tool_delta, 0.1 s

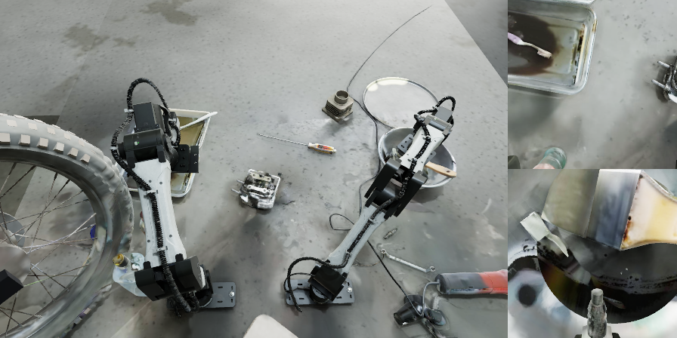R 535 860 615, 17 95 26, 66 9 -74, 15. L -210 653 460, -1 88 48, 100 0 0, 94. Camera 968, 0 83 56, 100 1 0

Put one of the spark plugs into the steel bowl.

R501502538496501503485 L500500500
